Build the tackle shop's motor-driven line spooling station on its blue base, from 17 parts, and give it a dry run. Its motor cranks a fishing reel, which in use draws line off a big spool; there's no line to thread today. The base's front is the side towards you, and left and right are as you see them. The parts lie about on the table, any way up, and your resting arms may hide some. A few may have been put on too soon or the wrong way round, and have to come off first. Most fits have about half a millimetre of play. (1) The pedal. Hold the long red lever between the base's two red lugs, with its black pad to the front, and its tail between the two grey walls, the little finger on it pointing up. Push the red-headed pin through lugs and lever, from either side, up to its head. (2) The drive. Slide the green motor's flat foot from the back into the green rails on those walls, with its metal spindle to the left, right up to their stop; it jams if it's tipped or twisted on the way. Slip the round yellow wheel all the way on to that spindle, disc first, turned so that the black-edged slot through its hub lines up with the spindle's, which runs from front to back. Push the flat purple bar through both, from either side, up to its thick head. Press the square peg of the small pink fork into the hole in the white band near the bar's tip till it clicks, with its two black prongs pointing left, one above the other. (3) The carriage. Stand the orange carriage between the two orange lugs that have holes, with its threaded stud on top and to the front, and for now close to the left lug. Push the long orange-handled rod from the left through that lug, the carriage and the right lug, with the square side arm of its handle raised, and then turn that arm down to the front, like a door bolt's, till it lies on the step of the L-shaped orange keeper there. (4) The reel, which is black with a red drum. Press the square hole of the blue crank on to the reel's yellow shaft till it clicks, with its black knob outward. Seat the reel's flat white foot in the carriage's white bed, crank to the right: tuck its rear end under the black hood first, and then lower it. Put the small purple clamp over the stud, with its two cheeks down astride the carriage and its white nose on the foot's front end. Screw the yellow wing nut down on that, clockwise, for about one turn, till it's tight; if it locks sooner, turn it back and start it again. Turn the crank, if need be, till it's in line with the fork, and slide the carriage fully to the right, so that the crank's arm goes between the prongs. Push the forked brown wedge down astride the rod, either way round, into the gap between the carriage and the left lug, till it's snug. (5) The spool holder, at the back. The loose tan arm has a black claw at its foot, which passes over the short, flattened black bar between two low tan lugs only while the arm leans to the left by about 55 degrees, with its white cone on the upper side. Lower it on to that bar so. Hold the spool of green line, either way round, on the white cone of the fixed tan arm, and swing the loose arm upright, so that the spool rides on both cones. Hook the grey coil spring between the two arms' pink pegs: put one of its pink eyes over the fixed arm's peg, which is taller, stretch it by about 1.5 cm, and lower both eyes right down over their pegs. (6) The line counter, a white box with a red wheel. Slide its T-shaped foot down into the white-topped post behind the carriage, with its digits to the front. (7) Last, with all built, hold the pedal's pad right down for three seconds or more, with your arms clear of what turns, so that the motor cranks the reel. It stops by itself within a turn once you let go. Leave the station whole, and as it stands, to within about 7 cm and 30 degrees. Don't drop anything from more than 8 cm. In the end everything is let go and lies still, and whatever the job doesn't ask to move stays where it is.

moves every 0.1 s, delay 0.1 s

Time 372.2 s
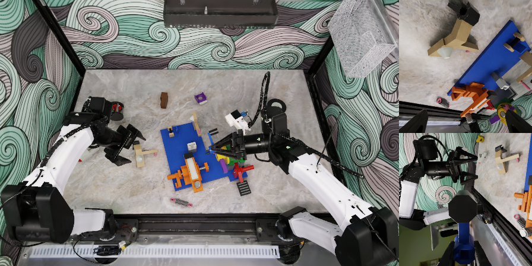C562 R508665326403526498525596508021 L444694339543589513556462574089

L484513537520507510500
L483512541523508511500
L480514545526509513500
L478515547527509515500
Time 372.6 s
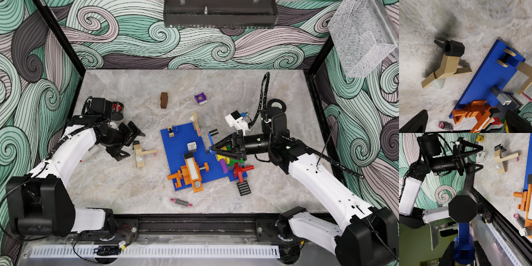C562 R508665325403526497525596508021 L441701347538589523564456563089

L477511549528509516500
L476508551529509517500
L474505550529508518500
L473503549530508519500
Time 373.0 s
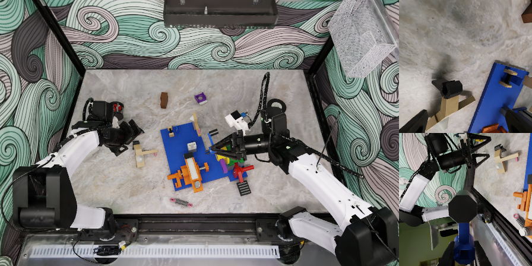C562 R508665325403526497525596508021 L436708357530588537575454548089

L473499548530507520500
L473496547530507520500
L472492546530506521500
L471489545530506522500
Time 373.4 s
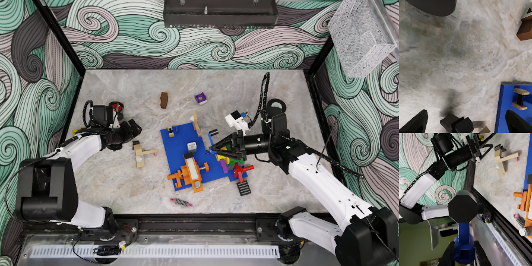C562 R508665325403526497525596508021 L430713365521583552585458533089

L470486542530505523500
L470483541530504523500
L469479538530503524500
L469476537530502524500
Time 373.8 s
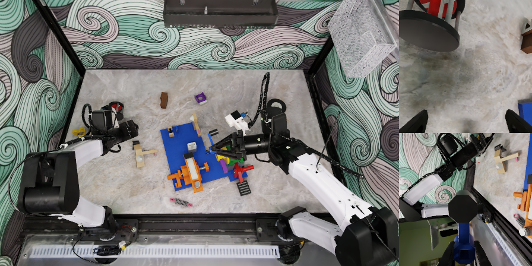C562 R508665325403526497525596508021 L425716370512576564592467521089

L468472533529501525500
L469470530528500524500
L475469526524499520500
L477469522522498518500
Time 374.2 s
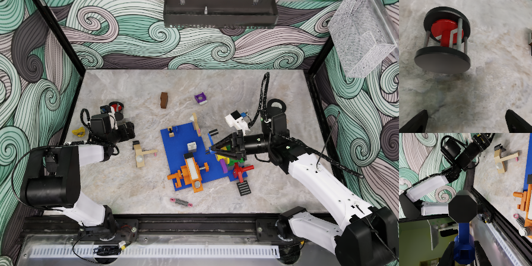C562 R508665326403526497526596508021 L418716375501565576598483513089

L478470519520498516500
L479473516518497515500
L481477514515497512500
L484479512513497510500
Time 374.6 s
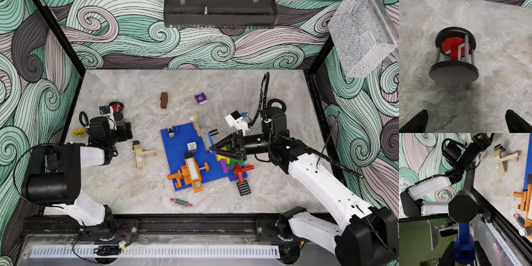C562 R508665326403526497526596508021 L415715376496559581599492511089

L485481509512497508500
L485482508511497508500
L487482509510497506500
L489480511510497505500
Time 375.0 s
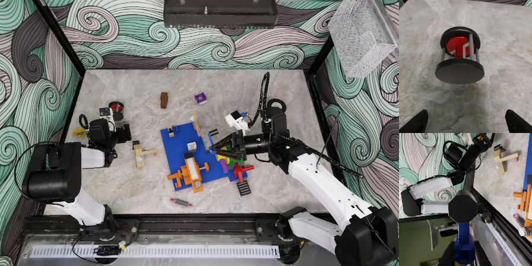C562 R508665326403526498526596508021 L413716375493557582599496511089

L490478512510497505500
L490479512510497504500
L490479511510497504500
L491479511510498504500
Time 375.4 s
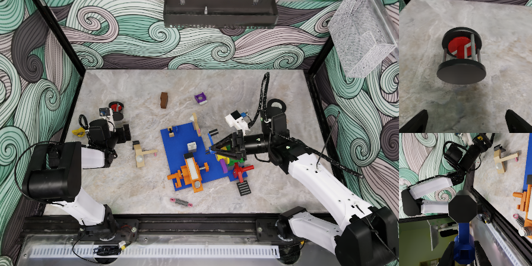C562 R508665326403526498526596508021 L413715376492555583599497511089

L492481510509498503500
L495485508507498502500
L497489506505499501500
L499493504
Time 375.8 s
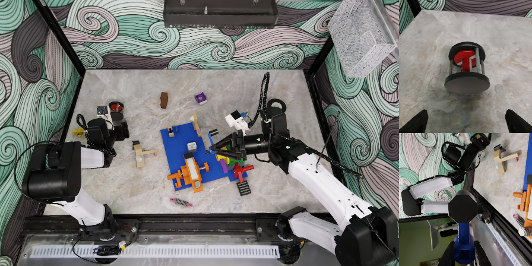C562 R508665326403526498526596508021 L411712378490550586599499513089

L500496502
L500498501
hold
hold
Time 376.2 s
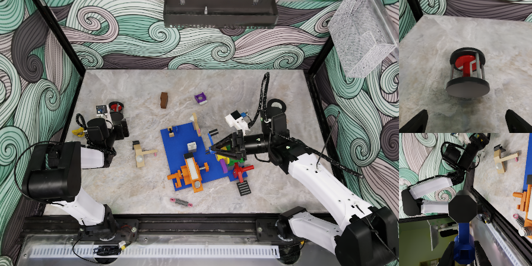C562 R508665326403526498526596508021 L411711378489549587599499513089

hold
L502501507500501501500
L503503513
L501506518
L500508519
L500508517
L500506515
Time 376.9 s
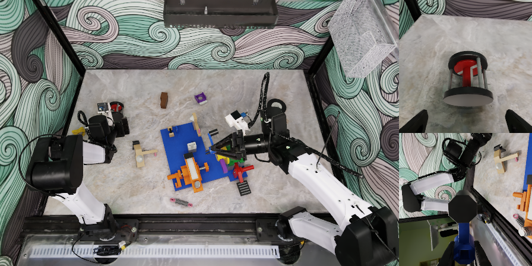C562 R508665326403526498526596508021 L410714383489549586599500513089

L500504513
L500503511
L500504511
L500504510
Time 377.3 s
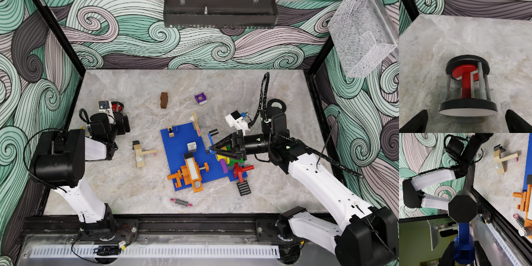C562 R508665326403526498526596508021 L410715386489549587599500513089

L500504509
L500504508
L500503507
L500503506
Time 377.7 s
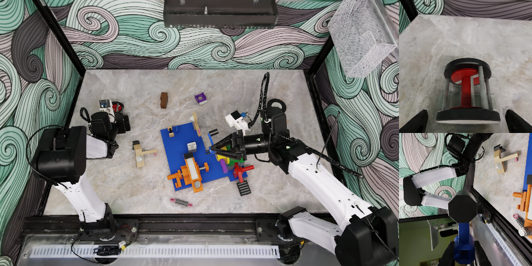C562 R508665326403526498526596508021 L410716388489549587599500513089

L500502504
L500502503
L500502503
L500502503
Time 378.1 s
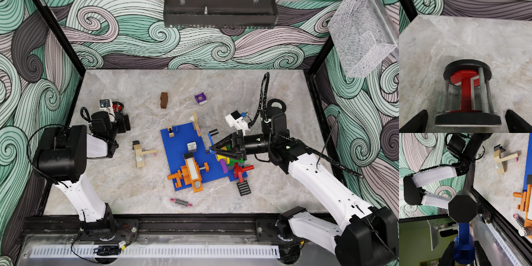C562 R508665326403526498526596508021 L410716389489548587599500513089

L500502502
hold
hold
L501500501500500501460
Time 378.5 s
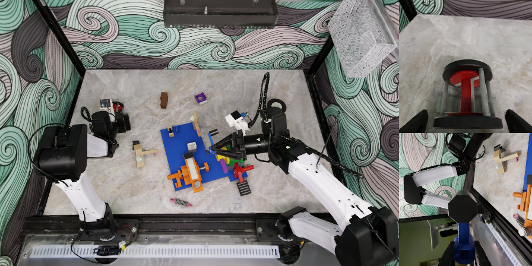C562 R508665326403526498526596508021 L410717389489549587599500513089

L502500501499500501460
L503500500499500500460
L503500500499500500460
L503500500499500500460
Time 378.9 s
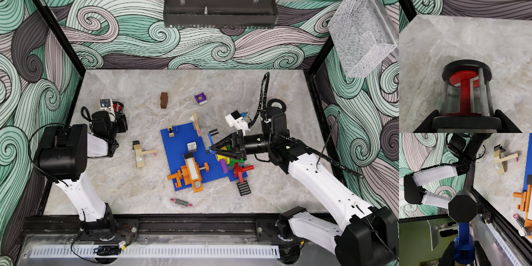C562 R508665326403526498526596508021 L410717389489549587599500512063

L502500500499500500460
L502500500
L503500500
L502500499
hold
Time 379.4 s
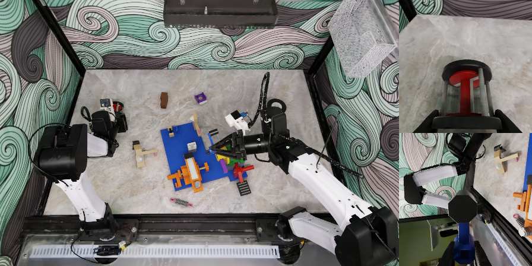C562 R508665326403526498526596508021 L410717390489549587599500512064

hold
R495500500 L500497497498500500490
R490500499500501501490 L501493496495500500490
R488501499 L509481495496504499490
R488504497 L518470495498507499490
